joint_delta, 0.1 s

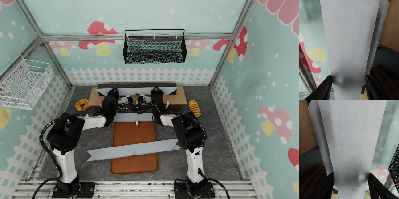R joints 25 118 67 40 24 -85, 544 -120 156, 98 1 -17, 17 1 98, 59. L joints -25 115 62 42 -24 85, 533 144 155, 98 3 -18, -18 -2 -98, 59. Camera -119 -75 894, 63 0 -78, 0 -100 0

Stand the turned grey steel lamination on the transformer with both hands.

R494532501531496495495 L505544518536503515495
